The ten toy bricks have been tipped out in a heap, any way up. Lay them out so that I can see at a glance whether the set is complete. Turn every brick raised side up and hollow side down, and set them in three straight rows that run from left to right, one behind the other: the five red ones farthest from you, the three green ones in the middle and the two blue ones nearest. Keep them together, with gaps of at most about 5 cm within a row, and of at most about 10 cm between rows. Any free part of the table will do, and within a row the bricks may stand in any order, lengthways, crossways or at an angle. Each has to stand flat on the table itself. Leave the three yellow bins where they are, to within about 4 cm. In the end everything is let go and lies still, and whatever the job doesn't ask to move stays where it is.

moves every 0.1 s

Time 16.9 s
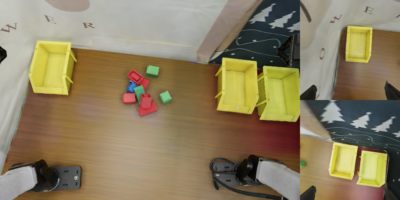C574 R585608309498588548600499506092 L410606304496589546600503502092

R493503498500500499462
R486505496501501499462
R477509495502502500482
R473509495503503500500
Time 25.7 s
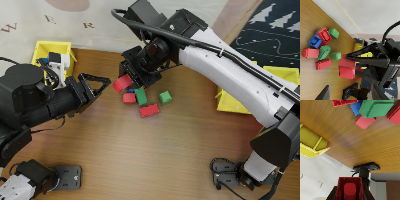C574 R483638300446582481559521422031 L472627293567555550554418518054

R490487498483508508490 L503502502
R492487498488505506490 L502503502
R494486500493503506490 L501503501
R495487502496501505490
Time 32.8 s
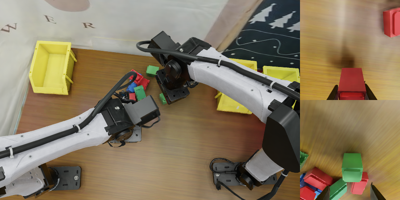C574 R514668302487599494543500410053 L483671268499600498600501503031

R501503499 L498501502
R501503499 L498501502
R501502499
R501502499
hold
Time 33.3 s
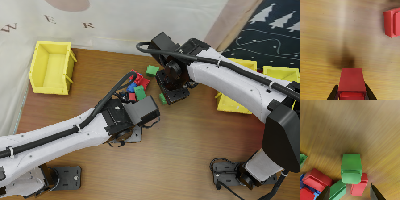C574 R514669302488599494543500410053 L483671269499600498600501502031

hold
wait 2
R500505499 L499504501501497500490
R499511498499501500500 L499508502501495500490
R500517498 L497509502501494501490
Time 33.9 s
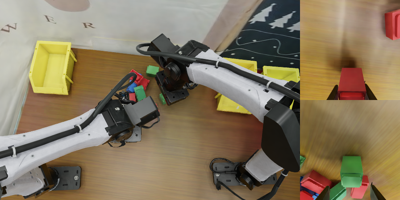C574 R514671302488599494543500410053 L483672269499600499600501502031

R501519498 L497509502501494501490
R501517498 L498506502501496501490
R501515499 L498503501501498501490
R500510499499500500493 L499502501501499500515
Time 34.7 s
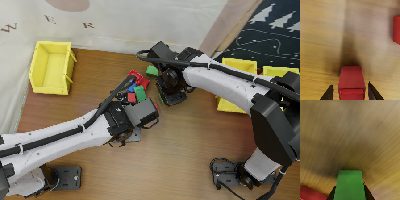C574 R514679302489599494542499409032 L482675269498600500600502505044

R497493503501500502469 L509466506503499495500
R495479505503500503469 L507454509504497494500
R493465507504500505490 L505447513505496493500
R492454502505496505490 L494452518506494495500
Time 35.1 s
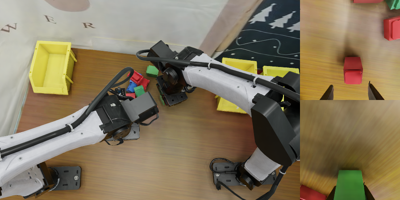C574 R515677301490599492543498410032 L481665271498600500600502507044

R491445498506493506490 L485459523507493496500
R491449485506486506490 L477466526509492498500
R493458476506481506490 L475468528510491499500
R495467467504476505490 L476469531512488501500
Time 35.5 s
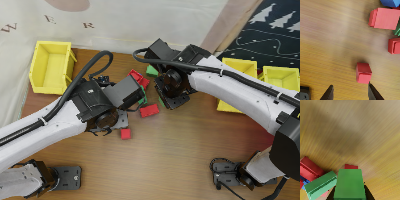C574 R513665295488599494554502416032 L473658278496600506598503518044

R499474461503474504490 L476471534514485502500
R502481457502472502490 L478476537514483504500
R502484455501472502490 L479480539514481507500
R502486455501471502490 L486480543515480507500
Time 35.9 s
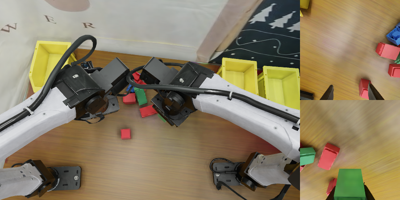C574 R513661280490599492575503434032 L466654289488598516594506534044

R502487455501472503490 L492482545516479507500
R502488470501480503490 L496485532512485505500
R502490470501480503490 L504485530512485504500
R503491465500478503490 L513485532513484505500
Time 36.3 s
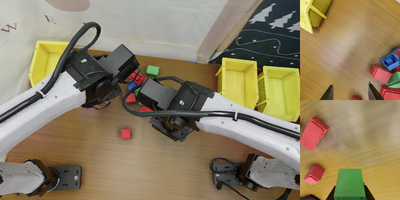C574 R513660269491599491588503453032 L466652299478595523587508549044

R507496458499474501490 L521486538516481505500
R510499459499473500490 L523488537517479506500
R508503464499473500490 L527489534517479505500
R505504468499473501490 L530491532518479504500
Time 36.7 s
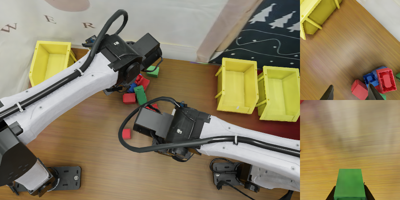C574 R515663256497599488598500479032 L473651310465589529576509565044

R503507475499475501490 L529494529517481504500
R503510479499477500490 L528496525516482503500
R500511487499484501490 L524499521513486502500
R499512493499489501490 L522502518512488502500
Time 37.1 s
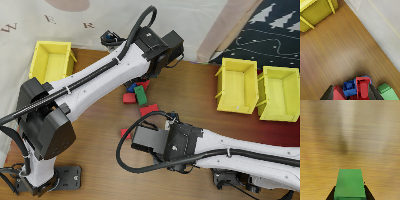C574 R516667249501599487600499499032 L481654318455583532564505577044

R500512498499494500490 L516508512509492501500
R499511499499496500490 L513512508507495501500
R499506499499497501490 L509506504505497500500
R499505499 L509505504505498499500
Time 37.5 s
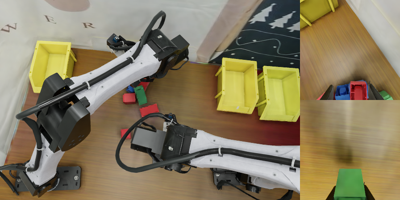C574 R516671249502599487600498502032 L483659319450581532560506580044

R499505499 L510505504505499498500
R499504499 L509503503504500498500
R500502498 L507506500
L505508499
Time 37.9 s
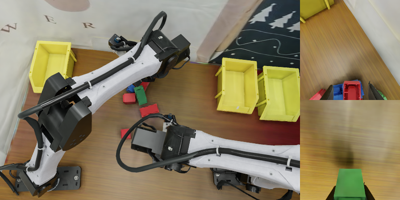C574 R516673249502599487600499502032 L485660321452581534559501581044

R499499499 L504508498
R499498499 L503509498
R499498499 L504509498
R499498499 L504508498
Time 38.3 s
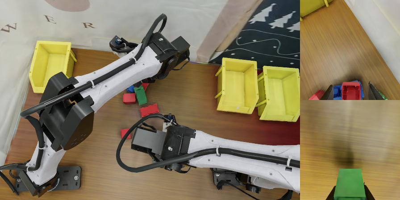C574 R516673249502599487600499503032 L485663321452581534559501581044

R499498499 L503505498
R499498499 L503503497
R499498499 L503502497
R499498499 L503501498
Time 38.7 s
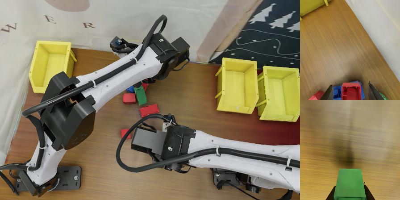C574 R516673249502599487600499504032 L485663321452581534559502581044

R499501500 L503503498
R499503500 L503506498
R500503500 L501505499
R501503500 L500504499
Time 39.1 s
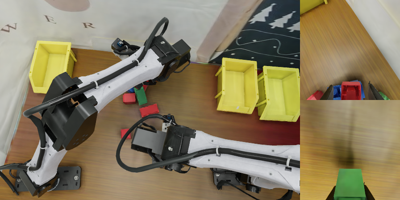C574 R516673249501599486600500504032 L485665321452580535560501580044

R501502500
hold
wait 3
R501507501503501499490 L502507499
R502512501506502499490 L503513498
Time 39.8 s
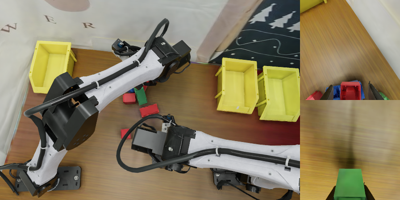C574 R515674249500599487600501504032 L486666321452580535560501580045

R504514501508502498490 L503516498
R505514501509502497490 L502516497
R503510502507501498490 L501511498
R502507502504501498490 L500506499
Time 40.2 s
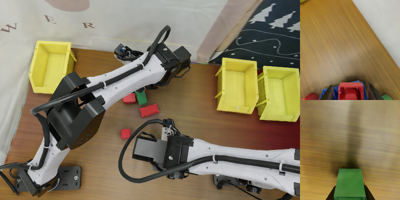C574 R516678248500600492600500505032 L487671320451580535560501580045

R502505503503501498515 L500503500
R501504503502501498515
R499500503503501500513 L500501500499500501460
R497496504503501501500 L500501500499500501460
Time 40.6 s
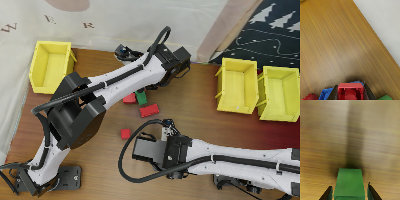C574 R516678248501600493600500505045 L487672320451580535560501580031

R494483504503501503500 L502497501500500499470
R491470504503501504500 L503493502501499498469
R490458506505501507500 L504480503502499497469
R487453508506502510500 L505466504502499496490
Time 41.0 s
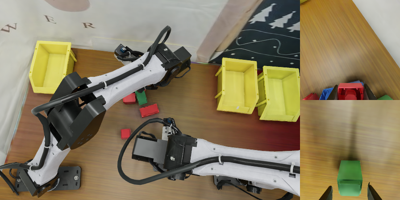C574 R516672248499600493600501505045 L486670320451580535559502580031

R492460515509504513500 L504469503499500492490
R494468522510506515500 L501478501496500488490
R493471528512507518500 L500478498493501482490
R493475532513507520500 L500472497491503478490
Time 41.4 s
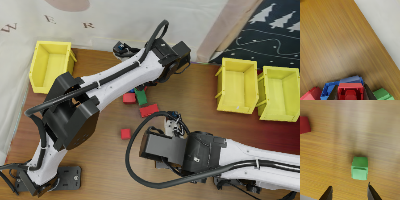C574 R513662253480598502598519502045 L487667320457585531559500580031

R493478533514507520525 L500468496490504474490
R493479534514506520525 L501469493490506473490
R493480534514505519511 L501473488489507472490
R494481534514505519500 L502475486488507472490
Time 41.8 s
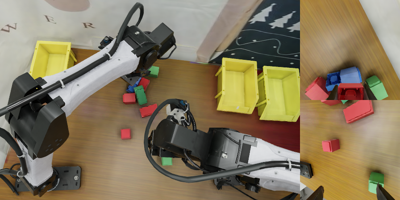C574 R508655262456588516589545500070 L486662319480595524560492580031

R492483530512504519500 L502475484488507472490
R491484527510503519500 L504475484488508471490
R490485527510503519500 L504475483489508470490
R490485527510502519500 L505475483490508470490
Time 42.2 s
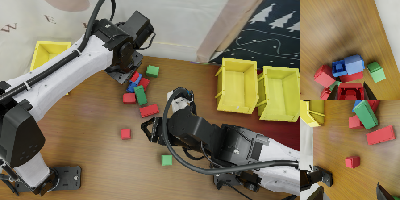C574 R503650272436571529575566503070 L484659316505599513560487579031

R491491527510503517500 L505475481490508470490
R491498526509503515500 L506474481490508469490
R491499524508503516500 L506473481491508469490
R491500523507504517500 L506473481491508468490
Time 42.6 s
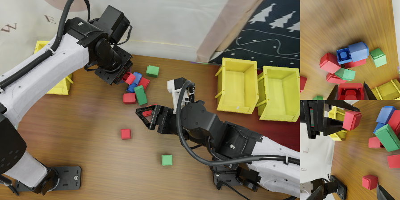C574 R498646282422549540557582510070 L482657312530596501558481579031

R493500522508505517500 L507472481492508468490
R494502522508506516500 L507471482492508468490
R493504519508506515500 L506471482493508467490
R493506516507505515500 L506470483493507467490
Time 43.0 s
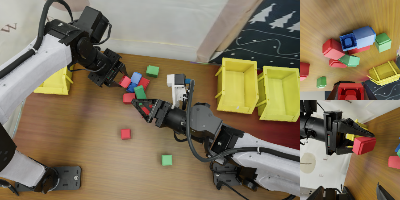C574 R493643288415521548535591521070 L481655308552585488555477580031

R493508514505505512500 L506476482491506467490
R494511512502504507500 L506479483491506469490
R496509509500504503500 L506481487493505475490
R496505508499503501500 L506481490495505476490
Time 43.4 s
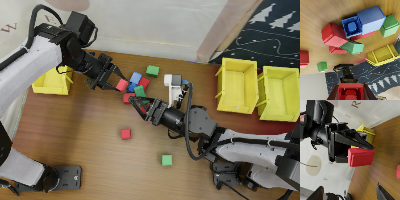C574 R490645291414512550527593525070 L481653304569569479552472581031

R495501509499503501500 L505484490494504478490
R494498508 L503487491494503480490
R492495509500502503500 L503487492496503483490
R489491511501502504500 L502486492498502485490
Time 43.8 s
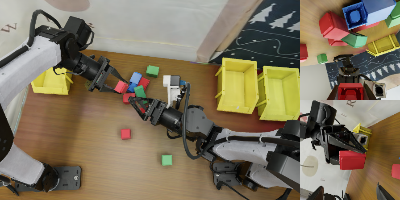C574 R490648291415514550529593523070 L481653302577558473551470581031

R490490510501502503500 L502487493499501488490
R492489509501502503500 L501487496499500490490
R494489508501502503500 L502487498500500492490
R495490507501502503500 L501487499500500493490
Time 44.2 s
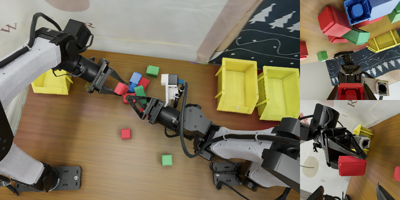C574 R488648292415513550528593524070 L481653301579555472551469580031

R495491507501502503500 L501488499500500493490
R494491508501502503500 L501488500500499494490
R493492508 L501489500500499495490
R495495506 L501492500500500496490
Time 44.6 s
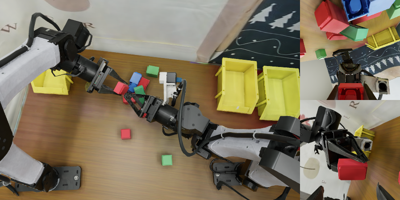C574 R487647293415512551527593524070 L481652301581552471549468581031

R497497504 L500494499
R499496503 L500495500
R499496503 L500497501
R499495503 L500498500
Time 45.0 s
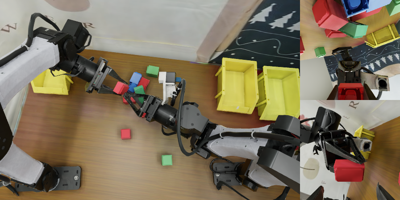C574 R486647294415512551527593524070 L481651300582550471549467581031

R499495503 L500498501
R499496503 L500498501
R500498502 L500498501
L500498501
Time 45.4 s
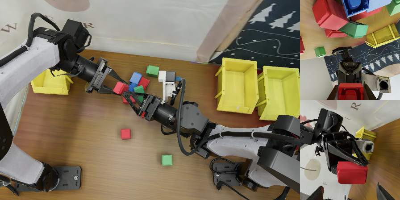C574 R486646294415510552526594524070 L481651300582550471549467581031

L500498501
L500498501
hold
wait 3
R497501503500501499500
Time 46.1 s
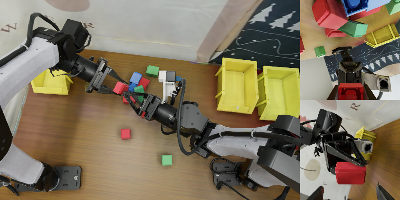C574 R486646294415510552526594524070 L481650300582550471549467581031

R493502505
R490502507
R488504507
R489503507
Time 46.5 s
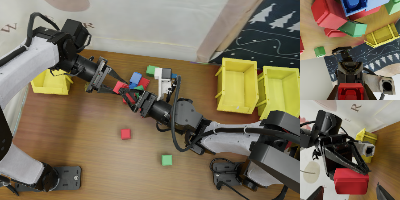C574 R483646297416510553526594524070 L481650300582550471549466581031

R490504506
R493504504
R496504502
R498504501499501498492
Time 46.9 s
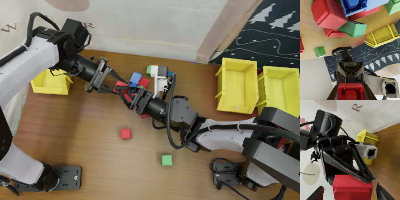C574 R480645298416509553525594524068 L481650301582550472549466581031

R499505501499501498492
R499505500499500498460
R498505499499500499460
R498502498499499499460
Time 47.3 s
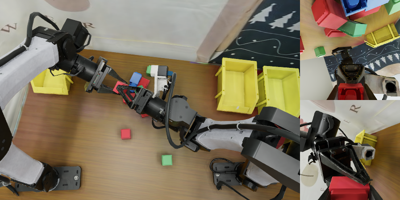C574 R481646299416510554527594523047 L481650301582550472549467581031

R498502498499499499460
R498502498500499499460 L500500500500500500515
R498501498 L500500500500500500515
R500504497 L499500502501500501513
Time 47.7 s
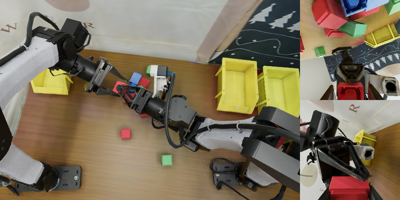C574 R480647299416511554527593523047 L481650301582550472548467581044

R501506495500498498490 L499499504502500502500
R509514490499497497490 L492495508503500502500
R517520486499495496490 L485491510504500503500
R526521482499495494490 L481486511508501505500
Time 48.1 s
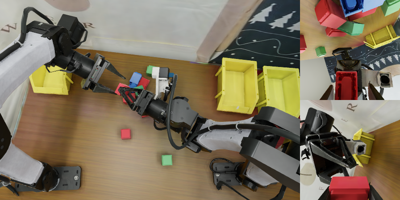C574 R483650297416513553529593522047 L478647302580553473549467581045

R530517481498495493490 L482484510513502506500
R533509481497495489490 L486487503515504512500
R534504481496495486490 L488491497515504517500
R530494482496495486490 L489502490514504520500
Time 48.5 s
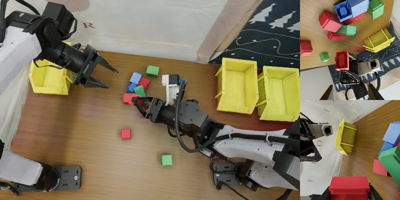C574 R493656292418533548544589515047 L474641304573565481555460573045

R524487485497494487490 L491512483513503522500
R524488485497494486490 L493516480512502523500
R522487486497494486490 L493519480511501524500
R523488486497494486490 L493519483511500525500
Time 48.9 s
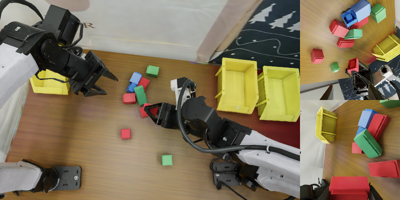C574 R503658285427557538564577506047 L474641298558581491566460563045

R523490487497494486490 L493519484512499525500
R524492489498495485490 L493518485513498525500
R524494491498496484490 L492518486513498525500
R524495491498495483490 L492518488514498525500
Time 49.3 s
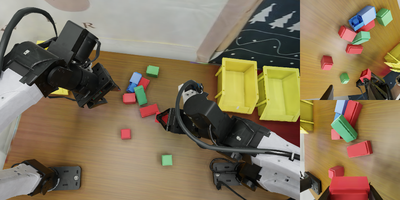C574 R513660279442577528580560502047 L476642292540592503576465554045

R524497491497495483490 L492518490515497525500
R524498492497495483490 L490518489515497525500
R523500492497495483490 L488517489515497526500
R522503493496495482490 L489518491515497527500
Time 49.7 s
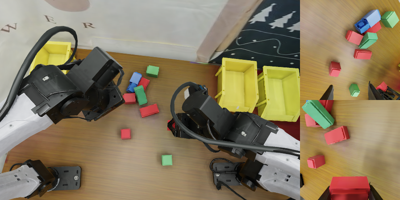C574 R523661273461590517592540501047 L477644286521596517585474546045

R521506493495496480490 L489520493515497528500
R519507494495495480490 L489520495515497527500
R517508495495495480490 L491520497516498527500
R514513496495495480490 L491519496516498527500
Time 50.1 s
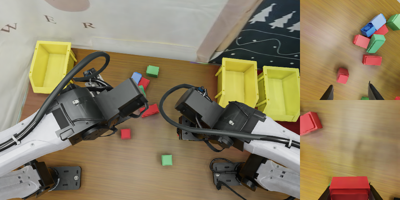C574 R530665270484599505599516501047 L478646281500595531590487541045

R511517497495495481490 L491517497516499526500
R507513499497496487490 L491512501513498520500
R503511502499498492490 L492510502511498515500
R501509504501499495490 L494509500510499514500
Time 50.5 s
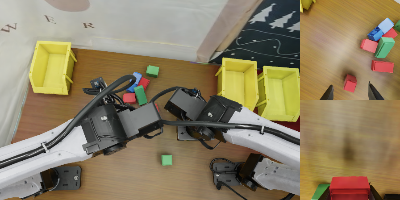C574 R532669269498600500600502503047 L477649279486591540592497540045

R501507503501499496490 L495509500507499511500
R500508502 L496508502505499509500
R499508502 L496506503504499506500
R499508502 L496506502503500506500
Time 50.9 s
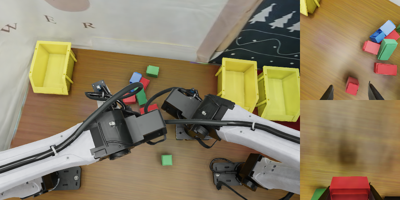C574 R532671270501600499600499503047 L477649279481588544592500540045

R501509501 L497507502502500506500
R502511500 L497507502502500506500
R504511499 L497506501501500505500
R506510497 L498503500
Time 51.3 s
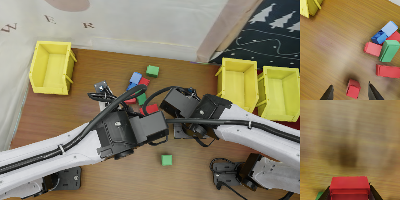C574 R530672271500600500600500503047 L477650279477586545591503540045

R507509496 L498502500
R507508496 L499502500
R507508496 L499502500
R507510497 L499502499
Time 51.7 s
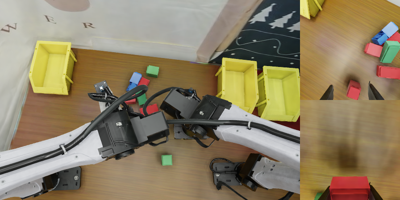C574 R531674271500600500600500503047 L477651279476586545591504540045

R505510498
R503507499
R502505499
R502503499
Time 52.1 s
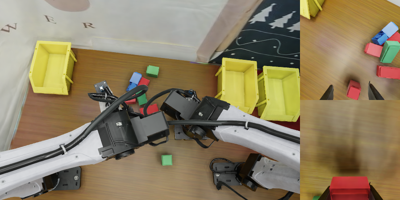C574 R532675271501600500600499503047 L477651279476586545591504540045

R502503499
R502502498
R502502498
R502502499
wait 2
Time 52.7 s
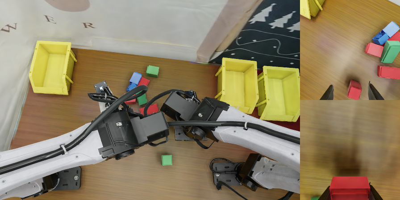C574 R532676270502600500600498504047 L476651279476586545591504540045

hold
hold
R500504501
R500509501501499499490
R501512500
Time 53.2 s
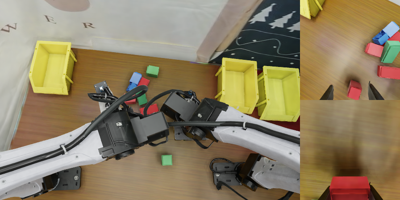C574 R532677271501600501600499504047 L476651279476586545591504540045

R502512499
R501508499
R501505499
R500503500500500500516
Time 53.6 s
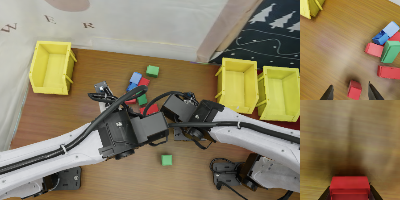C574 R532680270502600501600498504047 L476651279476586545591504540045

R500502500500500500516
R498499501500500501514 L499499501
R496496502501500501500 L499498501
R494483504502500503500 L494493508501500499507
